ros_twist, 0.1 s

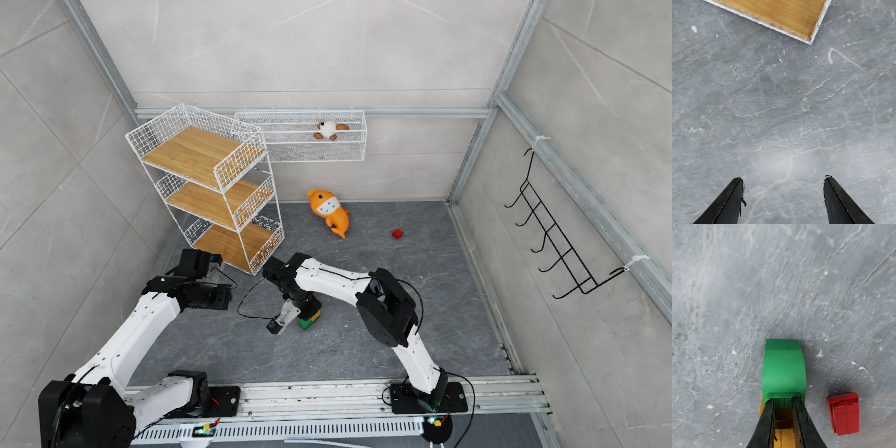R 220 34 67, -2 -2 -100, 72 69 -3, 11. L 246 281 125, 37 -4 -93, -9 -100 0, 56. Camera -135 -50 904, 65 -1 -76, -2 -100 0

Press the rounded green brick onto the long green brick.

right_twist: {linear: {x: -0.016, y: -0.009, z: 0.032}, angular: {x: 0.13, y: -0.07, z: 0.00}}
right_gripper: {position: 0.010}
left_twist: {linear: {x: 0.000, y: 0.000, z: 0.000}, angular: {x: 0.00, y: 0.00, z: 0.00}}
left_gripper: {position: 0.057}
